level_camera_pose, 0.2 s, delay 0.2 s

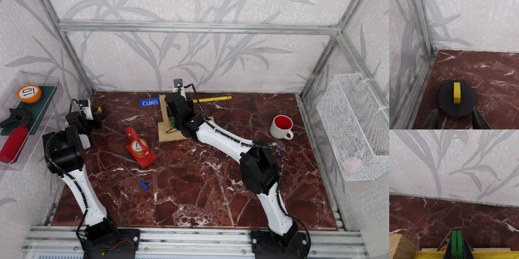R -62 709 644, -14 34 93, 99 1 14, 9. L -477 880 697, -6 34 94, 100 0 7, 36. Camera 945, 1 82 57, 100 -1 0
R484677411486534593599501514009 L381720424494534594600500507036

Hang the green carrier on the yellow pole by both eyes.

R485678411488535593599500513036 L381722429493534594600500507036
